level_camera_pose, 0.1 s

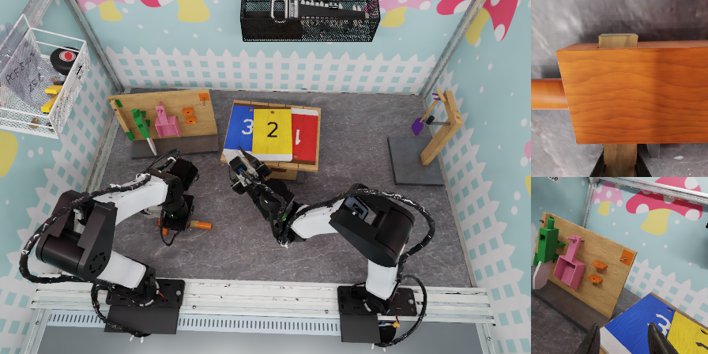R -78 712 460, -53 -7 84, 81 -33 48, 37. L -239 908 348, 1 100 0, 14 0 99, 18. Camera 922, 0 87 48, 100 0 0
R480678365447493584581467548037 L440727337501600500514500599018

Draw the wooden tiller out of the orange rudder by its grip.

R480678364446493584580465549037 L440726337501600500513500599000
